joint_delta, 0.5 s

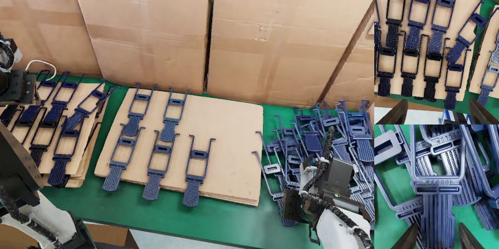R joints -13 54 21 -34 -6 -9, 198 -258 31, 41 1 -91, -3 -100 -2, 51. L joints 41 88 92 -77 9 26, 261 422 230, 32 7 -94, 23 -97 1, 76. Camera -111 -32 728, 59 10 -80, 16 -99 0

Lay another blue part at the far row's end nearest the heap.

R500500498500500500477 L500500500500500500501
